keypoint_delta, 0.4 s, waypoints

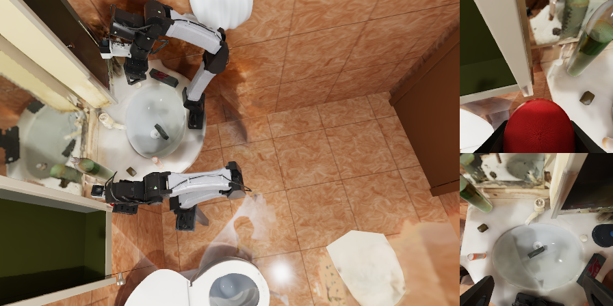R -355 710 581, -58 81 -12, -18 1 98, 92. L -384 846 150, -73 69 3, 6 1 100, 59. Camera 1058, 0 94 35, 100 0 0

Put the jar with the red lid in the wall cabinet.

R500500500500500504501500496 L483493426473489432518487450
